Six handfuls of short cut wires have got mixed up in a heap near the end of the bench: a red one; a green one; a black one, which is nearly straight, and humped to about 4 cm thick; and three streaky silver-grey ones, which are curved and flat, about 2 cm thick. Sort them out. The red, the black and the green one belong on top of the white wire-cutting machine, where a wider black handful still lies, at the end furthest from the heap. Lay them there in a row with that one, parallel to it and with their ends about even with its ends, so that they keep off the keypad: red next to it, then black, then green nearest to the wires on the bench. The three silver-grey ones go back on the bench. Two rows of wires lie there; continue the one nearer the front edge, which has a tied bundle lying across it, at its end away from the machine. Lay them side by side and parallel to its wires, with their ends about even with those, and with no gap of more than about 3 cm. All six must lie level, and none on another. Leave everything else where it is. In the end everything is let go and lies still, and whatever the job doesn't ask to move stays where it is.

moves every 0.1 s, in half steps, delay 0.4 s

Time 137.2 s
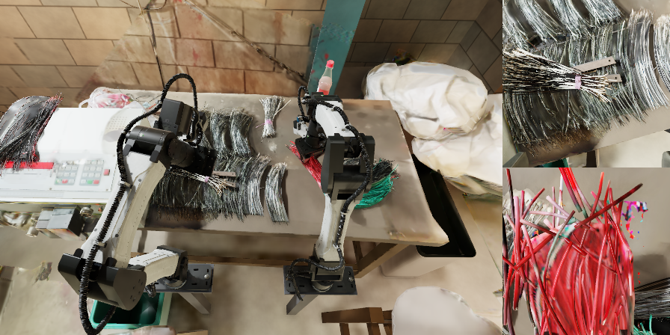C556 R550695389499600498596501527041 L471656359519586547593500464094

R459432476514602497490 L626522512528520483500
R463430475514602494490 L630524514525520483500
R467428476516602493490 L634526515524522482500
R487430479514578494490 L593514519520512483500
R506430483513552496490 L551496522517502486500
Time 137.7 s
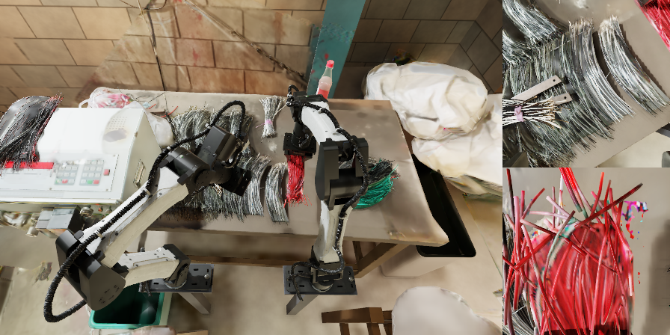C556 R538691387499600501597501474041 L496666355534580549582500443094

R520430486511532497490 L520480525514494489500
R521430487510520496490 L510482521511494491500
R520432486510514496490 L506488517508494494500
R520434483510510496490 L504490516507494496500
R518440482508508497490 L503494511506496497500
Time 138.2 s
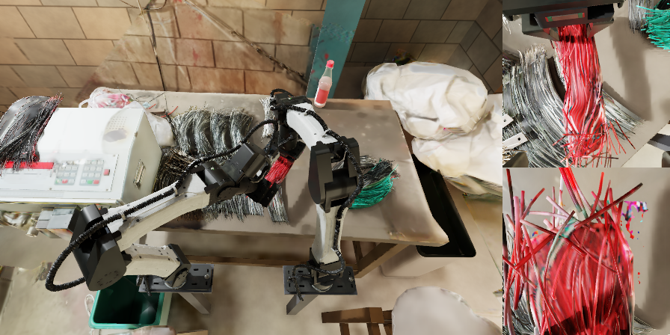C556 R531691386502600502581499441041 L512671354544576549574500433094

R514454483504504499490 L500498508
R510472490
R506494494 L499504501
R504506496 L499506499
R503506500 L497506497
